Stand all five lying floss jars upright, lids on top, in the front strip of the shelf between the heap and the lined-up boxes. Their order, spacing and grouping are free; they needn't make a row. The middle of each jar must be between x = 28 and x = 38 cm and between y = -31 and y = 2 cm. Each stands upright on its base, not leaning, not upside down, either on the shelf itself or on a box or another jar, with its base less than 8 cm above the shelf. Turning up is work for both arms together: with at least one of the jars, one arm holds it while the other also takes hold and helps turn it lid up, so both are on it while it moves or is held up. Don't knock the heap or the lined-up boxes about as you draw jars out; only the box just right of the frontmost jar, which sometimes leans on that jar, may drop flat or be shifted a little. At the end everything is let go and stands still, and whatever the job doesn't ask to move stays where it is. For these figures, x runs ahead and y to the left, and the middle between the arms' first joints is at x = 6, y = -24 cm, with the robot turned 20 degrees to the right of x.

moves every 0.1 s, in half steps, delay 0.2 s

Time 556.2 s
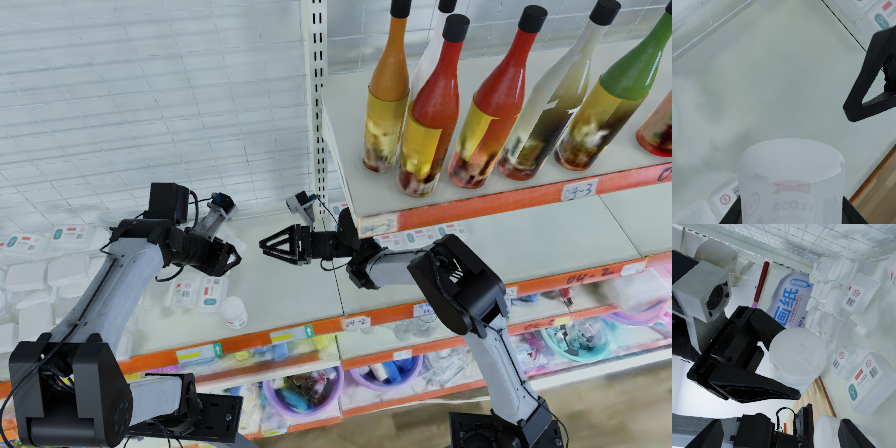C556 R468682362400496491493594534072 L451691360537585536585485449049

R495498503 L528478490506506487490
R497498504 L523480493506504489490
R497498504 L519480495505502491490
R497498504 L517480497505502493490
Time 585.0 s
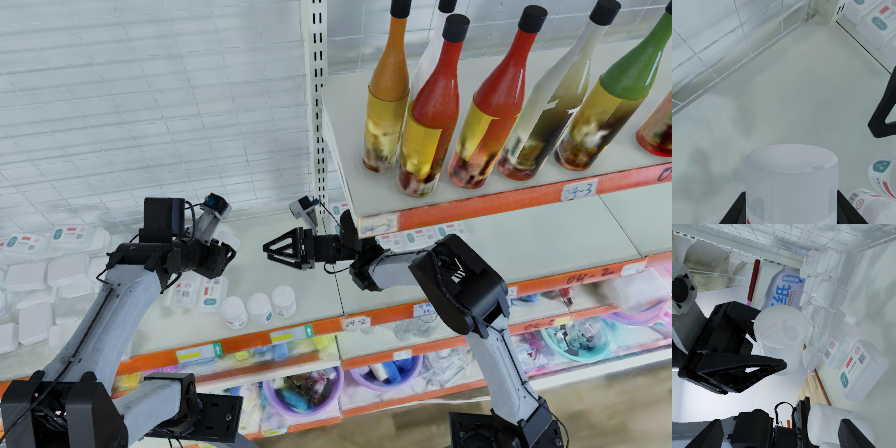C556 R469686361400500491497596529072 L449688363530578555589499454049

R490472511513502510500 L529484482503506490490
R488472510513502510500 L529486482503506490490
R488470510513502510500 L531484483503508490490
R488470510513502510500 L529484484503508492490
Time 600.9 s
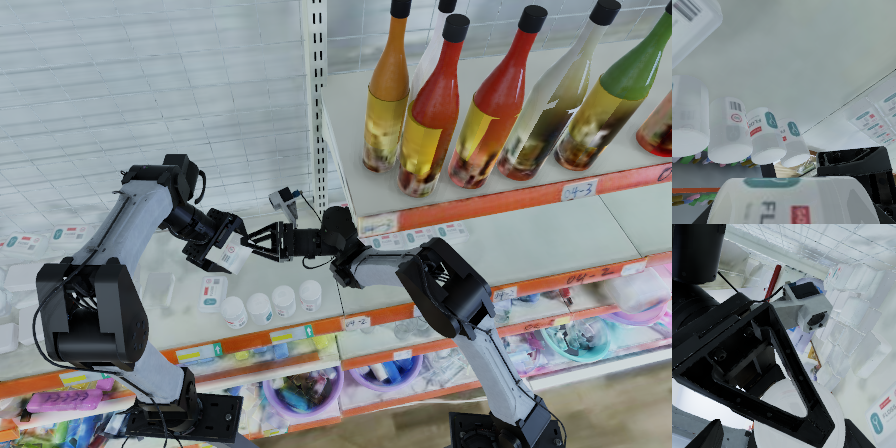C556 R456678360401491490488592536072 L457687357550587497550474583072

R494516511499504496460
R498508510500502498460 L499504504
R499504506500502498460 L499504504
R499504506500502498460 L499504504
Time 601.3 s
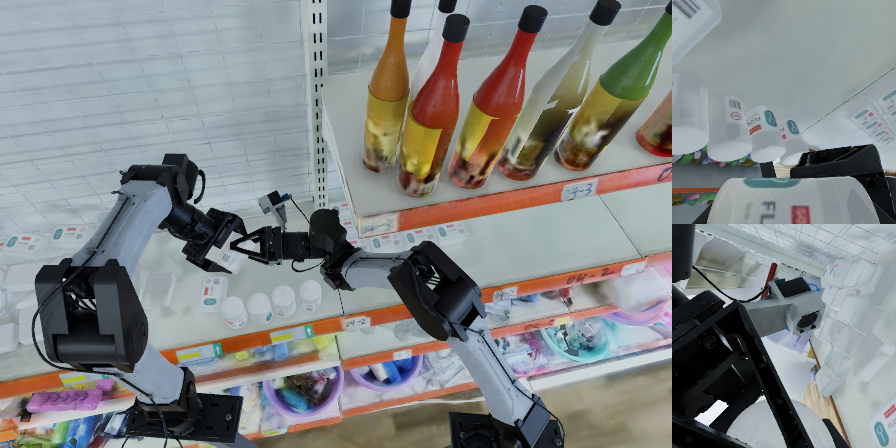C556 R454680360401493490490593535049 L457686357550587498549474583072

R499504506500502498460 L498504502
R503504507509502493490 L503502507509498497490
R507502507518502487490 L507502507518498491490
R512500504531500481490 L515500508529500482490
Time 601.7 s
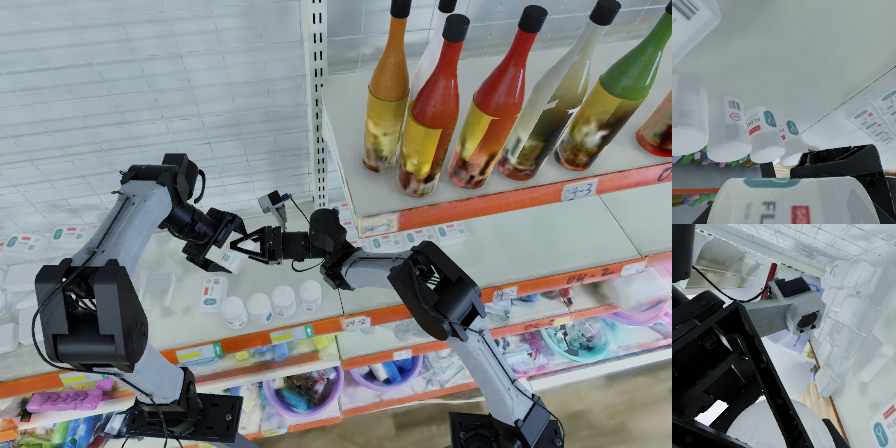C556 R454680360401493490490593536049 L457686358550587499550472582072

R514498500536500473490 L521496507536500475490
R518494501541502470490 L525490508541500472523
R520494503543502468490 L529488510543500472523
R520494503536502473490 L526490512534502475520
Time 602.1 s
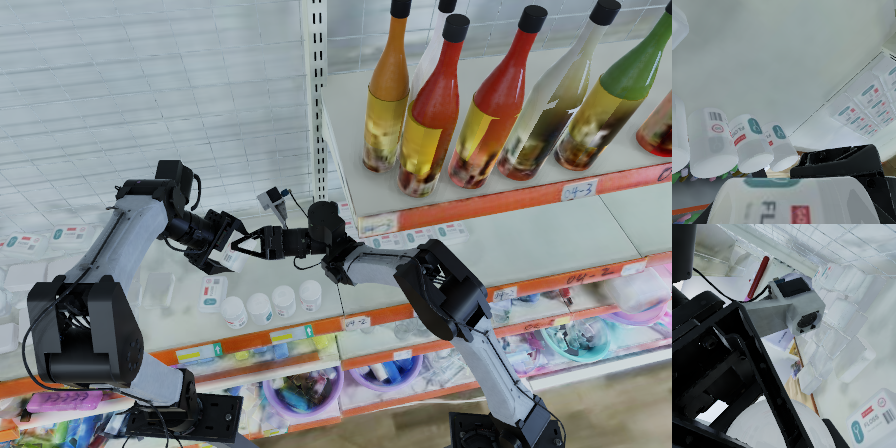C556 R455681360401503490497586551049 L459686359557581514546455576073

R518484503531500481490 L522490516528502478500
R518474501526500488490 L510488516519500485500
R520468501523500493490 L499484506510500487500
R544474501530500490490 L486468498507500491500
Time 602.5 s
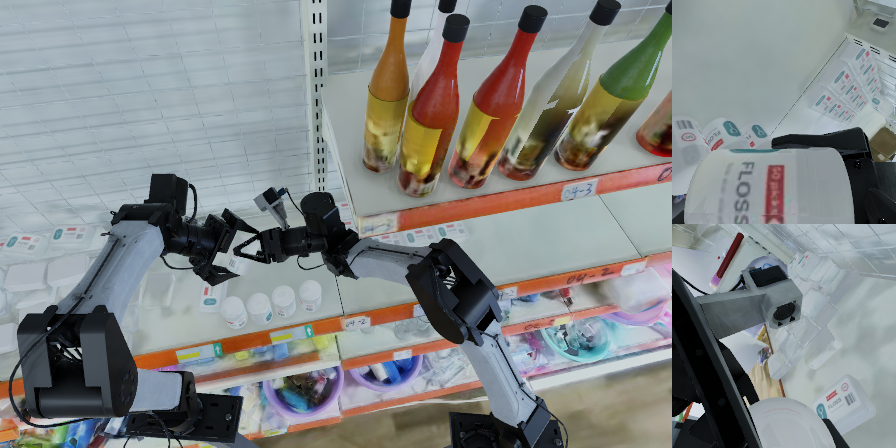C556 R456685361402518492509578563049 L461686360563574524543442569093

R566482502535500485490 L473456490505502493500
R590490504540500480490 L464448484505504493500
R600490505543500480490 L459448477503506494500
R585490501539498484490 L470464473501506494500
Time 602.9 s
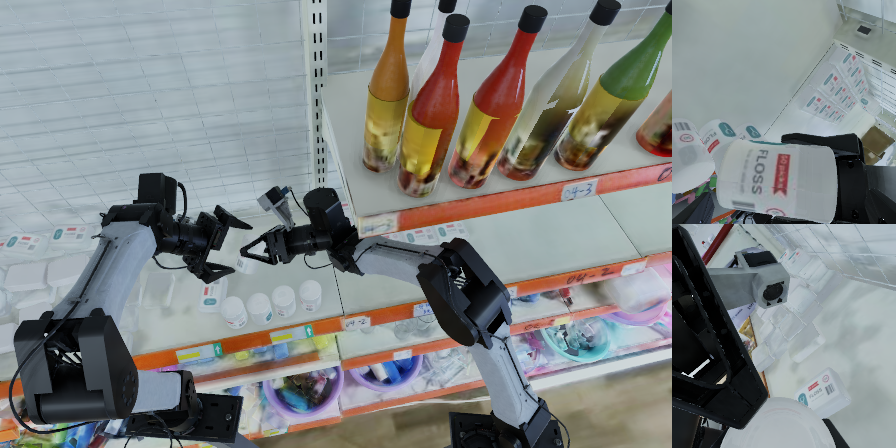C556 R462685362404527495515567572049 L456681361564572528540438568093

R585496497539496482490 L468472469497508493500
R588500495540496480490 L462474468497508493500
R578500492533496483490 L465476474497508493500
R584498495535498481490 L465482476497508493500
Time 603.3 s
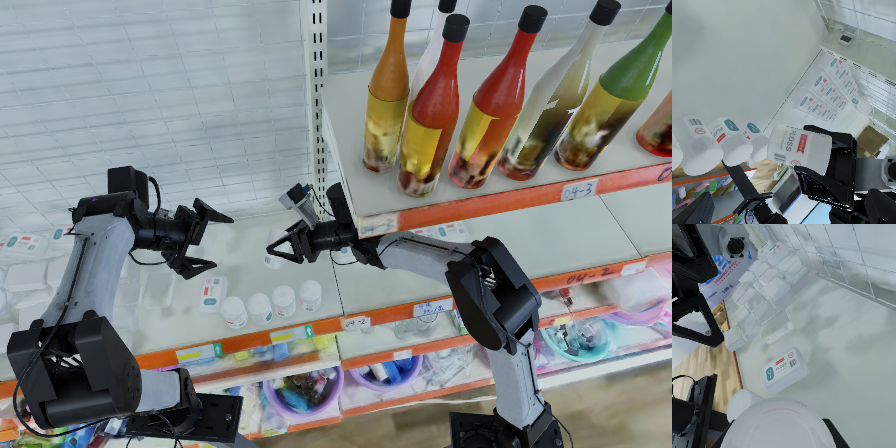C556 R475687364407537501521551583049 L448675359563572530539437567093

R589498498539498482490 L469486475495510491500
R582500494535498483490 L473486478495508491500
R582502490537498481490 L483488481497508491500
R585508485539498482490 L491490480497508491500
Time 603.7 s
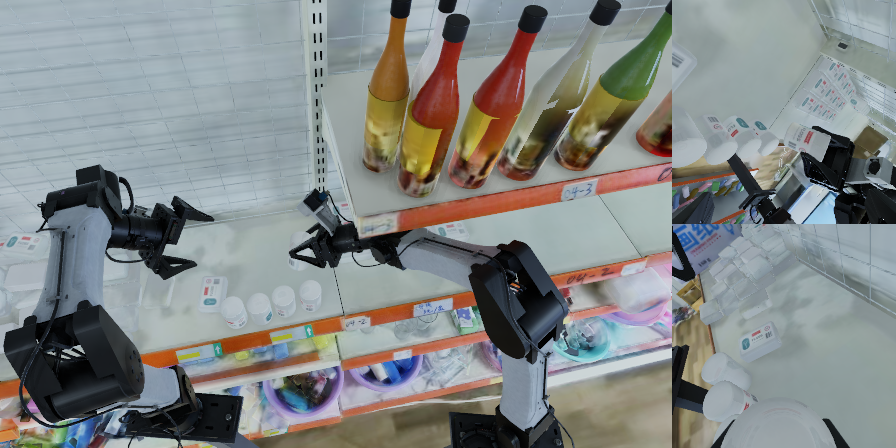C556 R487689364411545508526534590049 L440672357563572530540437567093

R571508483531496484490 L496492485495506491500
R561516469528496486490 L502494490495504491500
R549524455528498488490 L507496493497504491500
R547530443526498490490 L509498493497504491500
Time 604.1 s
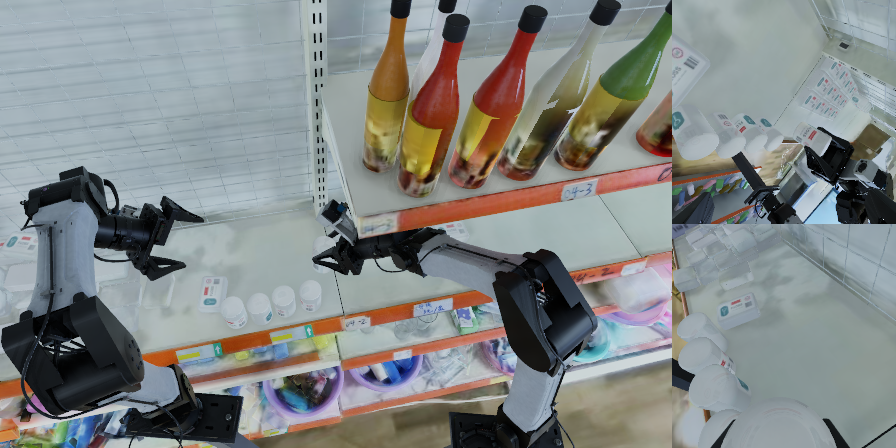C556 R498692364416552515528517594049 L438671356563572529541438566093

R530530448525498494490 L507498495497502491500
R512522461525498498490 L507498495497502491500
R505520468522498501490 L505498497497500491500
R499516482518498503490 L504498499499500494500
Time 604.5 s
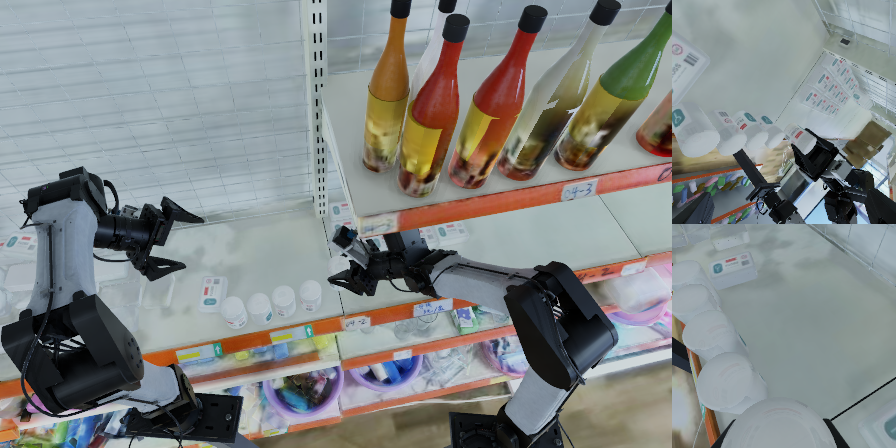C556 R505702355420557519528508596049 L438670355564571527541437566093

R493510491513498506490
R490506497511498508490
R491516493505498505490
R496526487
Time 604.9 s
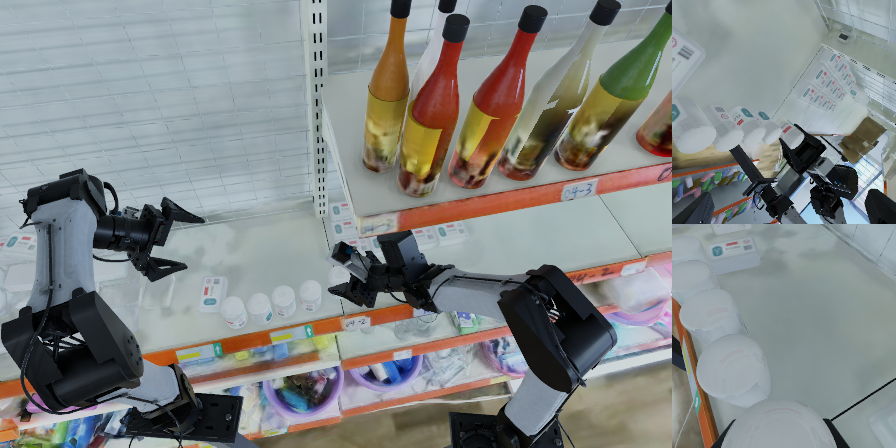C556 R504704354420556523528501596049 L439670355566570527540437566093

R496520485
R498518486
R498518486
R498522486
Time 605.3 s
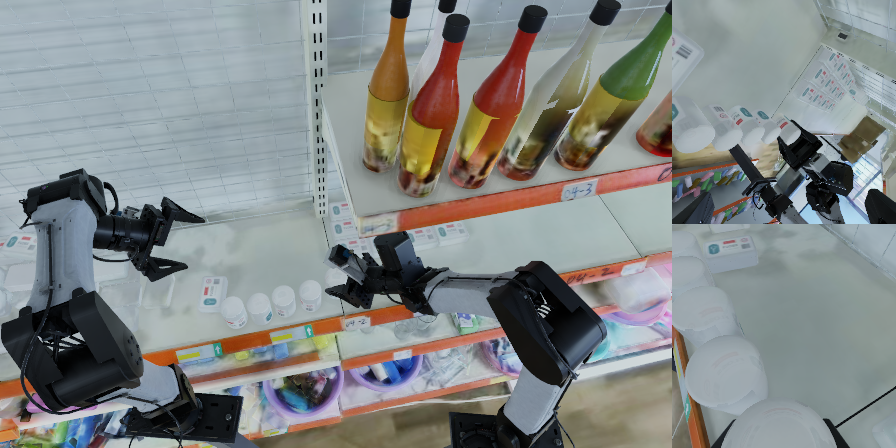C556 R503707354420556523528500596049 L439670355567570527540436566093

R500520484
R502514484
R502508486
R502506486
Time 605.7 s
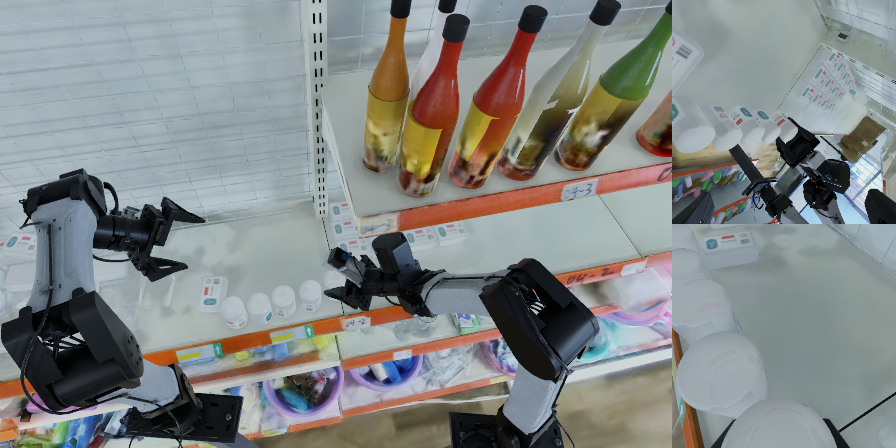C556 R502709354420556524528499596049 L439670355567570527540436566093

R502506486
R500502490
R499498494
R499496496
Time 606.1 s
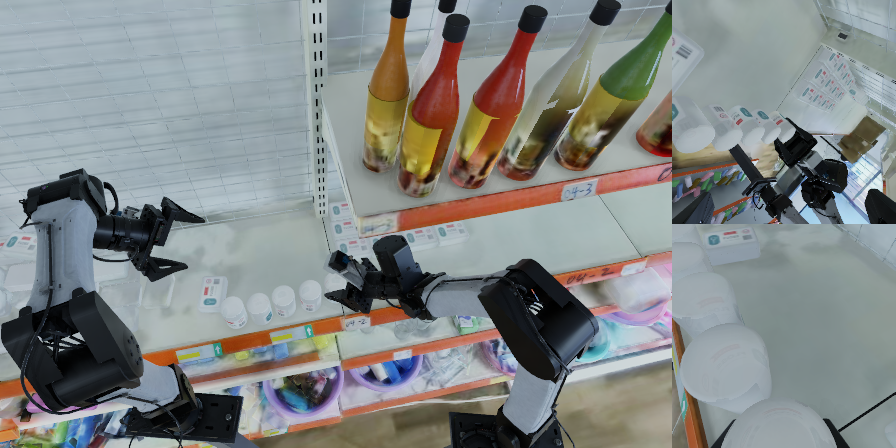C556 R503711352420556523528500596049 L439670355567570527540436566093

R498496498
R498496498
R498496498
R500498498
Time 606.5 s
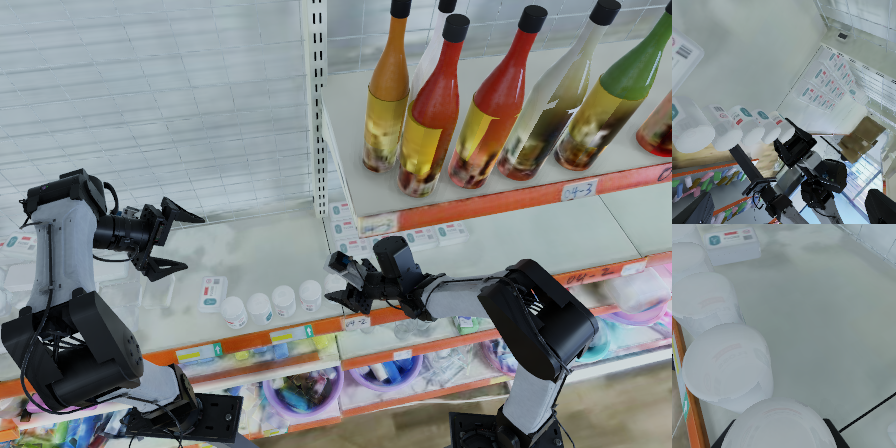C556 R503710352420555523528500596049 L439670355567570527540436566093

R500498498
hold
hold
R500502500500500500525
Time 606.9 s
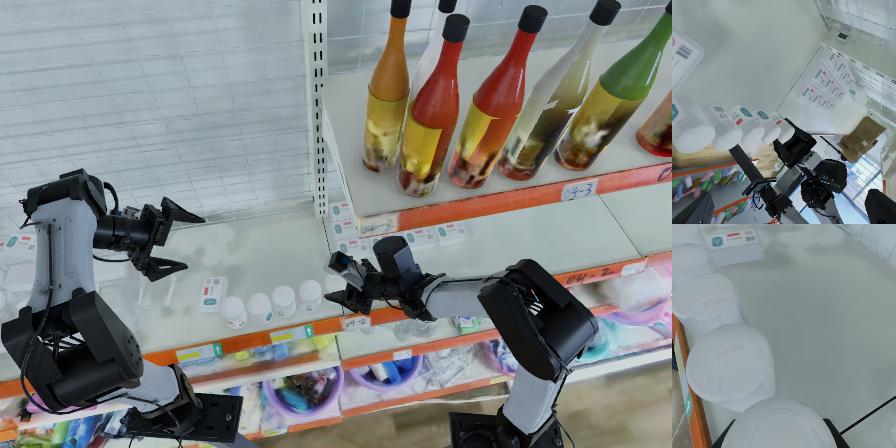C556 R502710352419555522527501596049 L439670355567570527540436566093

R500504500500500500525
R502504500500502500521
R502506500
R504504499
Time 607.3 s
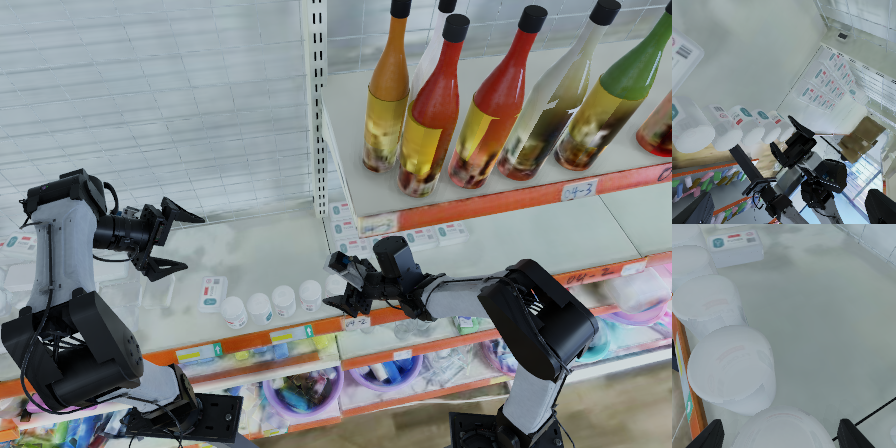C556 R502710352419554523527500596072 L439670355567570527540436566093

R508500499
R521486495
R534472491
R550448488
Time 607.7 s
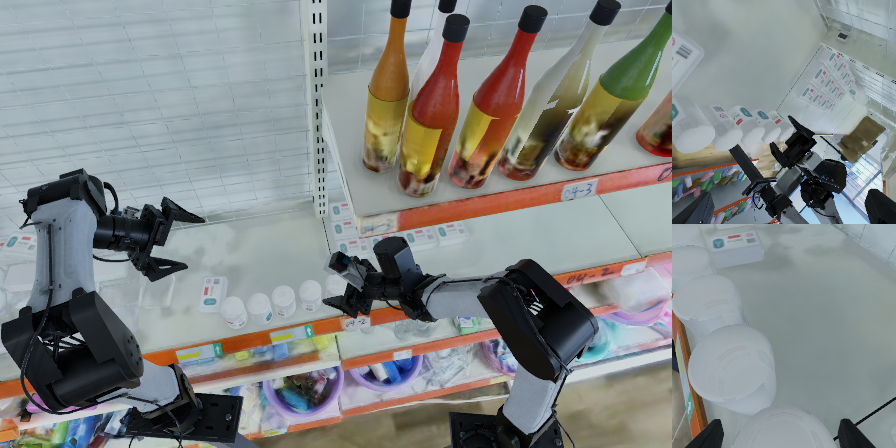C556 R503710351419554522527501596072 L439670355567570527540436566093

R561434487
R561428485
R560430479497498493500
R548452477493496491500
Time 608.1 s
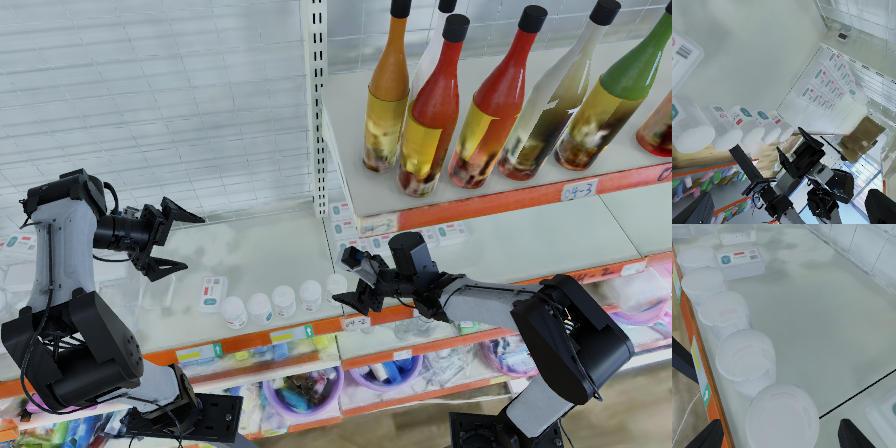C556 R510698351418551525529499596072 L439670355566570527540436566093

R537468481491496491500
R520486489493498493500
R513494496495498495500
R508496499
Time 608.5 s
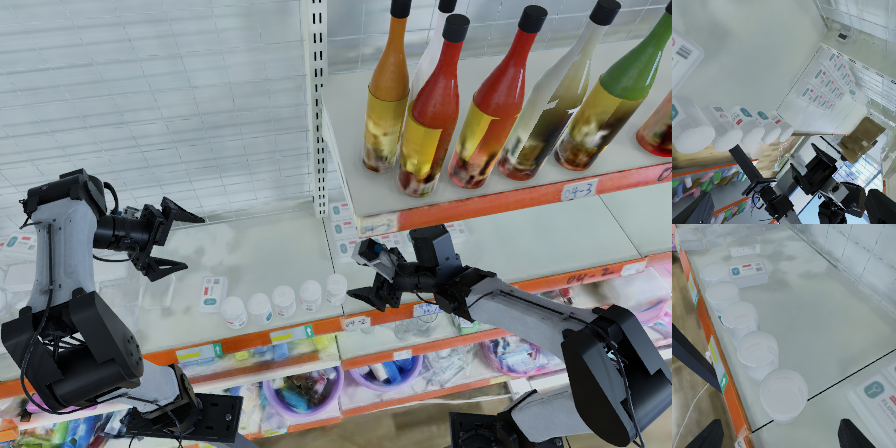C556 R515690348418553523528500596072 L439670355566570527540436566093

R506494503
R505492505
R505490507
R503490507
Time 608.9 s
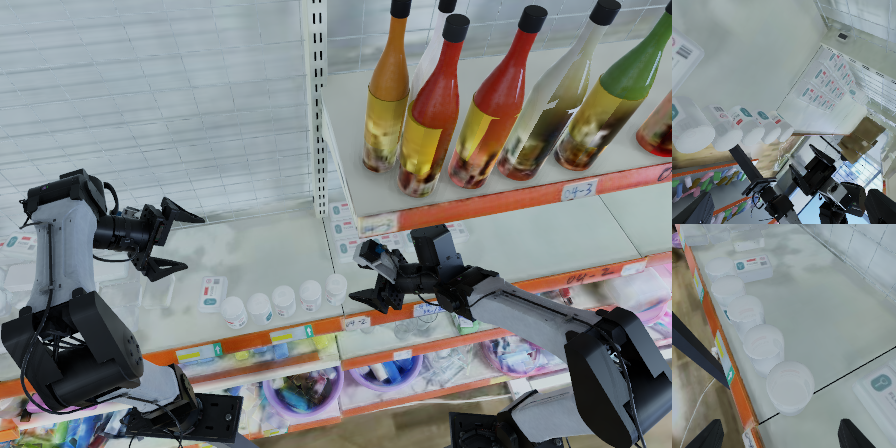C556 R516691347419554521527502596072 L439670355566570527540436566093

R501488506
R500492502
hold
hold
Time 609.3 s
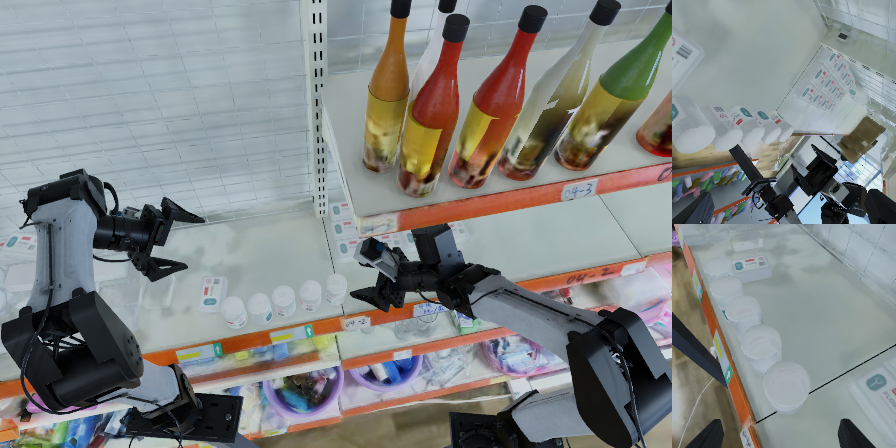C556 R516690347419554522527501596072 L439670355566570527540436566093

hold
hold
hold
hold
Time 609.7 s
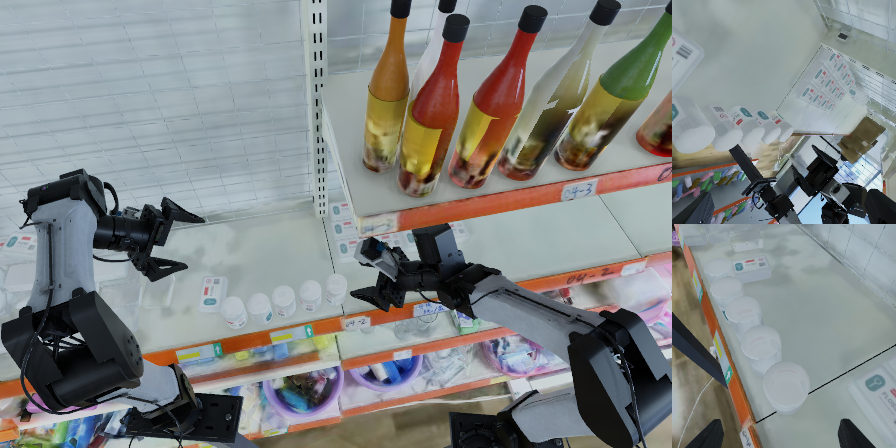C556 R516690347419555522527501596072 L439670355566570527540436566093

hold
hold
hold
hold
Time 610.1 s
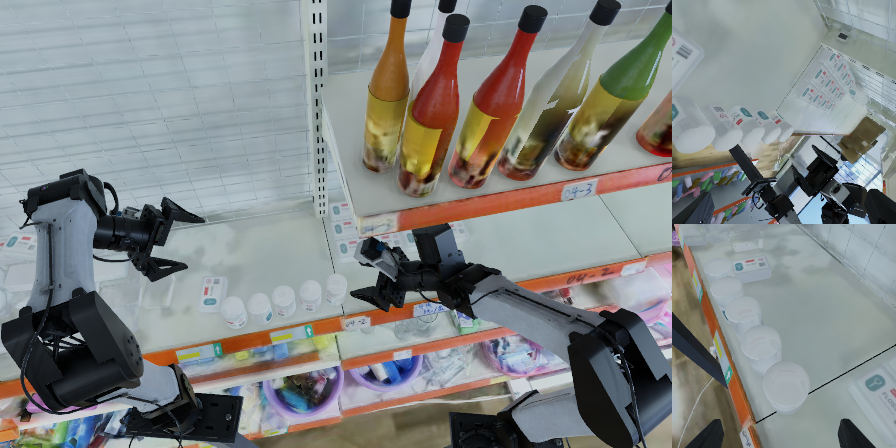C556 R516690347419555522527501596072 L439670355566570527540436566094

hold
hold
hold
hold
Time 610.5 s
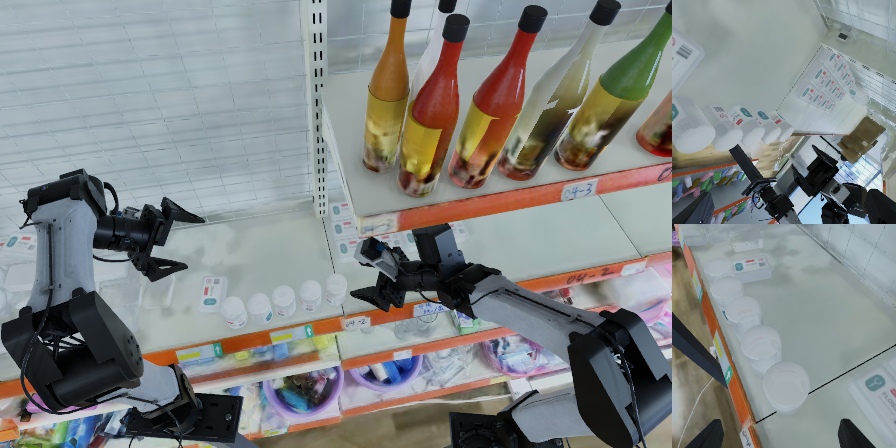C556 R516690347419555522527501596072 L439670355566570527540436566094

done
